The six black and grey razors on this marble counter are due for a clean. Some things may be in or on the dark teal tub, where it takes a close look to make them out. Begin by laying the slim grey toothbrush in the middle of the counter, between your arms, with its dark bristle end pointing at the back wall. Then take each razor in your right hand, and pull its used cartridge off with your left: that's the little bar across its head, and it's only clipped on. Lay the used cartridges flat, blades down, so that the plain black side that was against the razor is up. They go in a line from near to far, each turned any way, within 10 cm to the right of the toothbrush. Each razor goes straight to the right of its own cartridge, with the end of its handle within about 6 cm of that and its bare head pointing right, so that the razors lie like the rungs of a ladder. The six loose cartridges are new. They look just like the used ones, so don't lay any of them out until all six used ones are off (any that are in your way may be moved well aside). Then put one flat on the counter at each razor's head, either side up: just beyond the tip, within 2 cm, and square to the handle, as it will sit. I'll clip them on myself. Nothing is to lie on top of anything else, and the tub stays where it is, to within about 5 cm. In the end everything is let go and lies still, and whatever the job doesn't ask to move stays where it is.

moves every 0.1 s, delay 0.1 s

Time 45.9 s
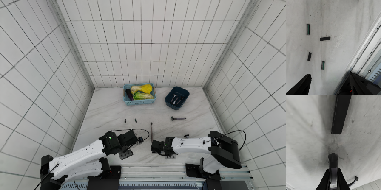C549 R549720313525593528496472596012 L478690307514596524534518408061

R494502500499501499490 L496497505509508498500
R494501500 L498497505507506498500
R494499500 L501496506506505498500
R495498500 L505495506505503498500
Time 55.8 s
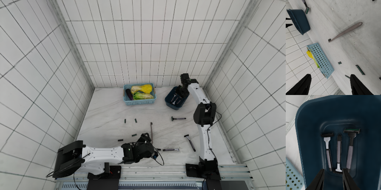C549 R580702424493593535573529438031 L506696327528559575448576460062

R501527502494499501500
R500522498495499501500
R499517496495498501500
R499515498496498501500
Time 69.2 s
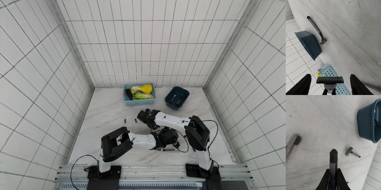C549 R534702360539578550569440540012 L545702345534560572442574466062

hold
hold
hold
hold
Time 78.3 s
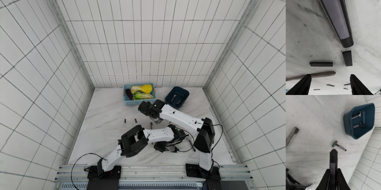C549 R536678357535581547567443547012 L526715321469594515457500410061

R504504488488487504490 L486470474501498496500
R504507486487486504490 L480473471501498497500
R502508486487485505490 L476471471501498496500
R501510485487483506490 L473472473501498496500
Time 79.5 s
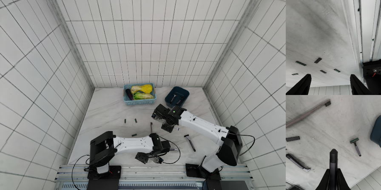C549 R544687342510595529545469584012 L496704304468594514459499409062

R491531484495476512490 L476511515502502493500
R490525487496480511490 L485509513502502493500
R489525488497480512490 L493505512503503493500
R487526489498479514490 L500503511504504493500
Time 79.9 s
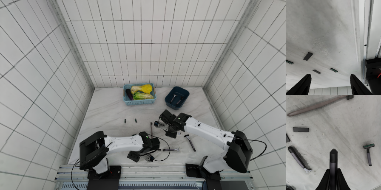C549 R546698336498597524530477593012 L485708306469594512461499408062

R490526487498481512490 L500502509503503494500
R491527485499480512490 L501500508503502495500
R488525487500481513490 L505497507503502495500
R490524488500482512490 L506496506503502495500
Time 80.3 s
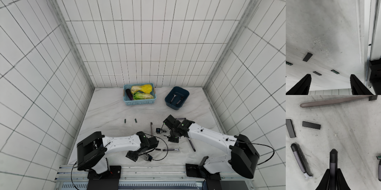C549 R548708330487597520516482597012 L484709307470595512459499409062

R489520491499485510490 L505496505503502496500
R487515495499487509490 L505496505503501496500
R487513496499490508490 L504497504503501497500
R489511496498491506490 L502498503
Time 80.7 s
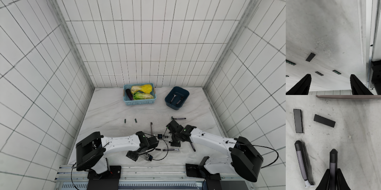C549 R549715326481597518506483598012 L485709308473595514458502409062

R491509497498493505490
R491508498497495504490
R493510498496496502490
R493512497494496501490
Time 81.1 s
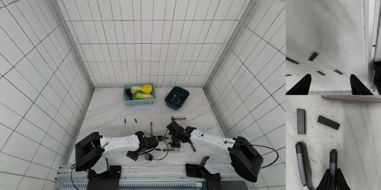C549 R548717326479596517503483599012 L485708309474595516458503409062

R494513497494496501490
R494511497495497501490
R494508498495497501490
R494506498496498502490
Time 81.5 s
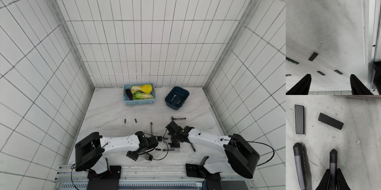C549 R548719326481597514502486599012 L485708309474595516458503409062

R494505498496498502490
R493503498497498502490
R493503498497498502490
R494503498497498502490
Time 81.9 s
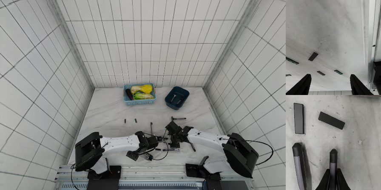C549 R548720325481597513502487599012 L485708309474595516458503409062

R494502499497498502490
R494500500498498502490
R496498501
R497497503
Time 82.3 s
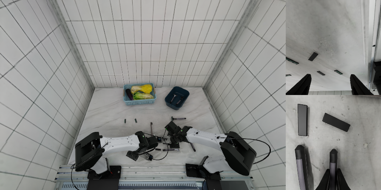C549 R547721324480598509500490600012 L485708309474595516458503409062

R498497503
R499498502
R500500500
hold
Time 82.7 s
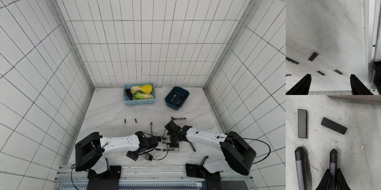C549 R546720325479597510500490599012 L485708309474595516458503409062

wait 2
R501501499500500500514
R501501499500500500511
R501501499500500500509
hold
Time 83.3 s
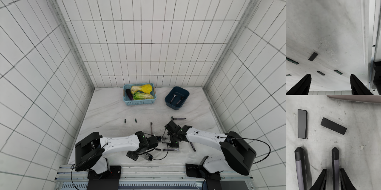C549 R546720325479597510500490599023 L485708309474595516458503409062

hold
hold
R502497499501500501500 L500499499499498498500
R502494499503500502500 L501497499499497496500
R504487505505501502500 L502494499498494492500
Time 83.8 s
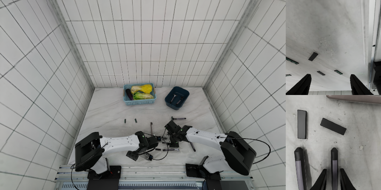C549 R546720325478597511500489599023 L485708309475595516458504409062

R505481511507501502500 L504492498497490488500
R509479523507502499523 L506490497495487485500
R512478533507502495523 L509490496495486483500
R510479533507502494513 L510493496495488485500
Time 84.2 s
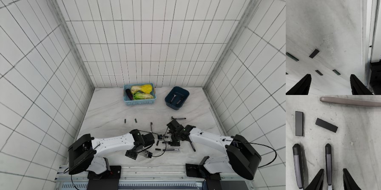C549 R547716329476596516502484599039 L485705309483598512466506406062

R513485535504501490500 L510496496495489485500
R518492534501501487500 L511497496495490485500
R522494539500501485500 L511497497495489484500
R518494529501500487500 L512497498497492487500
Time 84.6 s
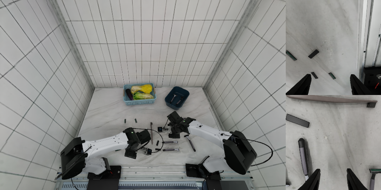C549 R550710341482596521504479598045 L485703308495600507477506403062

R520495527500499487500 L513498499497491486500
R524496528499499486500 L514500500496491486500
R528496536498501485500 L514500501496490484500
R524497528498501488500 L515498501497492486500
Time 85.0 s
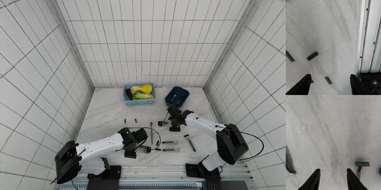C549 R554709352492597522502478598045 L486703307506600504486505401062

R525497525497500488500 L516499501497493485500
R528499523496499487500 L517500502497492483500
R531499528495499485500 L517502503497491482500
R527499522496499487500 L517500503498493484500
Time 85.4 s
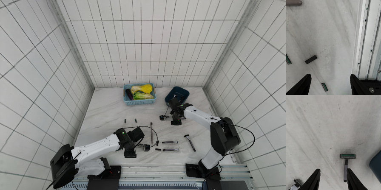C549 R562708365503598521502479598045 L487704307519598502496503400062

R526500517495499488500 L518498503499494485500
R524500511495499490500 L518498504499495487500
R523501511495499490500 L516498504499495487500
R521502509495499491500 L515498504499496488500
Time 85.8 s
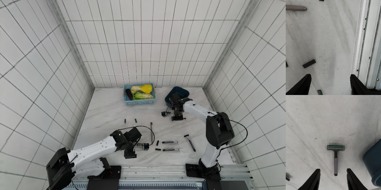C549 R567707370509598519501481598045 L489704307526596502501502400062

R518501507496499492500 L514498504499496489500
R515501504496499493500 L513497504499497491500
R514501503496499494500 L513497504499498492500
R513501503496500494500 L512497504500498492500
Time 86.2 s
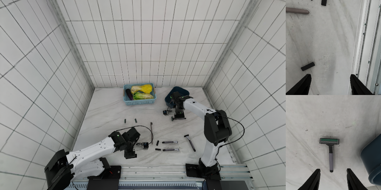C549 R571708374514598517499483599045 L490705307532595502504501400062

R513501503496500494500 L511497504500498492500
R513501503496500494500 L510497504500498492500
R512501501497500495500 L511497504500498492500
R510501499497500495500 L511497503500498493500
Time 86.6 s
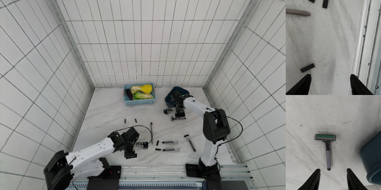C549 R573708376516597516499484599045 L490705307535594502505500400062

R508501498497500496500 L510496503500499494500
R506501497497500496500 L510496504500499495500
R506501498497500496500 L510496504500499495500
R506501498497500496500 L510496504501499495500
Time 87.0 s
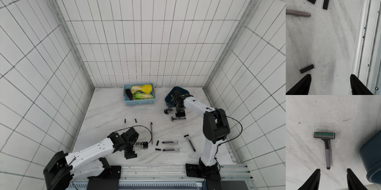C549 R574708376517597515499485599045 L491705307537593502506500400062

R505501498498500497500 L508496503500500496500
R504501498 L505498502
R502500498 L503499501
L502499501
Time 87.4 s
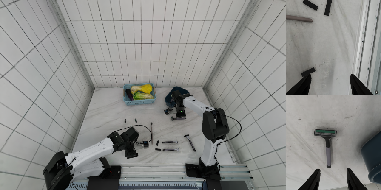C549 R575708376519597514499486599045 L493705308540592502507500400062

hold
hold
hold
hold
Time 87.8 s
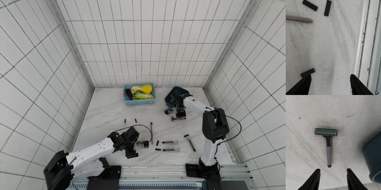C549 R575708375520597513499487599045 L493705308540592502507499400062

R500503500499500500500
R499505500498500499500
R499511499495500498485
R498516499493500497485
R498519498492500496491
R498519497492500496500
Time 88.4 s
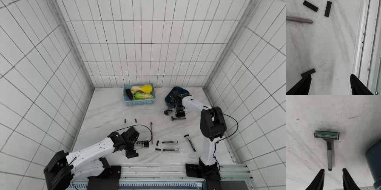C549 R575713376522597508498493600031 L493704308540592502507499400062

R499514496494500497500
R499511497496500497500
R499509497498500498500
R498509498
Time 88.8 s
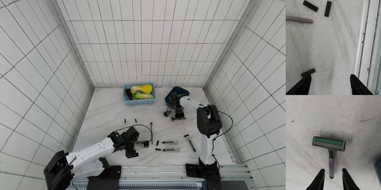C549 R576717375525597502498498600031 L493704308540592502507499400062

R497508499499501499500
R497509499
R498511499
R497510500
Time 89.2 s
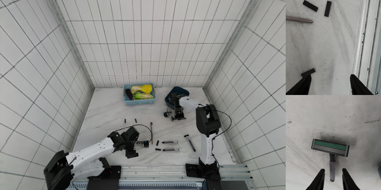C549 R576719375526597501498499600031 L493704308540592502506499400062

R498509500
R498510498
R499509497
R499509496
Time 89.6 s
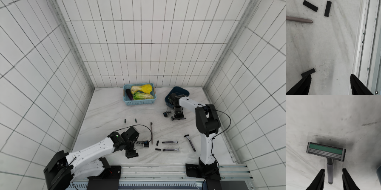C549 R576720376525597502498498600031 L493704308540592502506499400062

R499508496
R499507496
R499507496
R499507495
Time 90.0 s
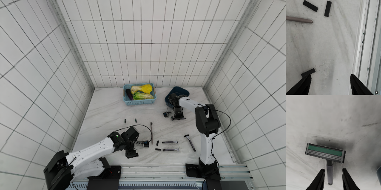C549 R576720376525597502498498600031 L493704308540592502506499400062

R499506496
R498503497
R498501500
hold
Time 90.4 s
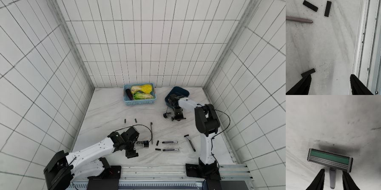C549 R576722374526597501499499600031 L493704308540592502506499400062

hold
hold
R500499500499499500470
R500500500499499500470
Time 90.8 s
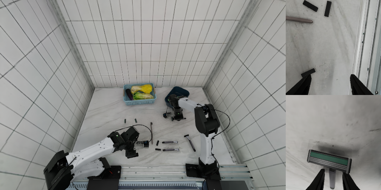C549 R576722375526597501499499600012 L493704308540592502506499400062

R500500500499500500488
R500499500500500500490
R500499500500500500490
R500499500500499500490
R500496500 L504500502500499498500
R500492500502500501490 L508500504500498496500
R501484498503501504490 L518498510500495491500
R501477496505503507490 L527497514499493486500
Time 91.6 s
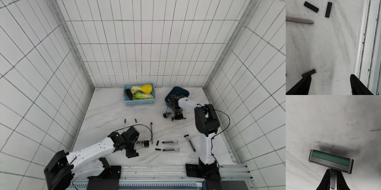C549 R576722374526597501499499600011 L494704309542591503507500400062

R501469491506506513490 L537494518497491480500
R500462490508508518490 L542492520496490475500
R500468495508507516490 L533494514496493480500
R497471494508509518490 L532491514496494478500
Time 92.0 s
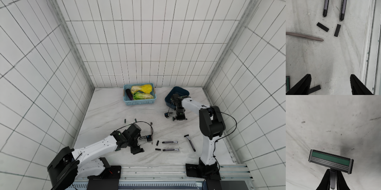C549 R577714371516599503504496600011 L504703316556582507516497401062

R494474491507509521490 L535488515496494476500
R492472487507511526490 L537485517495494473500
R491467489509512528490 L538481518495495471500
R486465492511512529490 L536475518495497469500
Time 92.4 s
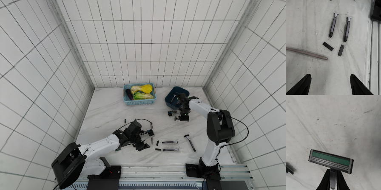C549 R577710366498600505515495599011 L514700322572569508521490403062

R482467493512511530490 L534470517496498467500
R479469494512510530490 L529467513497500467500
R478469496513509531490 L525464510497502467500
R475468499514508531490 L520461507498505467500
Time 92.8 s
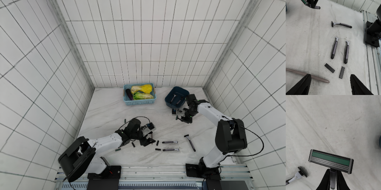C549 R574703361476596513527494596011 L522694328588547509521481404062

R473468501515508531490 L515459504499507467500
R470468503515507532490 L508458497501510468500
R468468505516506532490 L503457492502513468500
R465468506515504533490 L497459486504514472500
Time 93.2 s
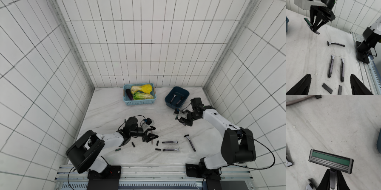C549 R568700358454586523537495593011 L525685331598521505510474404062

R463468506516503533490 L493463482505515475500
R460467505515500534490 L492469480506513481500
R458466503515498534490 L492477481505511486500
R454465499514495534490 L494485484503508491500
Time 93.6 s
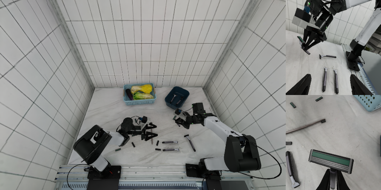C549 R559698356435569530542500591011 L524677329600501495495477403062

R451465495513493534490 L495493488501505495500
R451464488512490533490 L496498491500503497500
R454463484511488532490 L496502492
R465463489511490526490 L496504493
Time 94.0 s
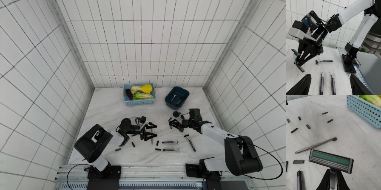C549 R547697351419552528537508592011 L524674328600497491491480402062

R469464484510489524490 L496505494
R470466478508487523490 L497503496
R472472475507487520490 L499501498
R474474470505486519490
